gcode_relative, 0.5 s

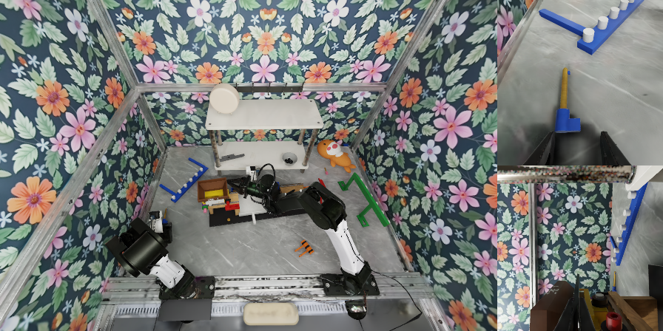R 398 155 143, 36 93 1, 1 0 -100, 5. L 249 453 17, 83 2 -55, 4 -100 2, 44. Camera -125 84 908, 63 -1 -78, -2 -100 0

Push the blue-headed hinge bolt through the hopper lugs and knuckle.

T1 G91 G1 X0.0 Y0.0 Z0.0 A0.0 B0.0 C0.0 S0.0
T2 G91 G1 X5.6 Y-2.1 Z-6.4 A-0.8 B0.5 C-0.4 S45.2
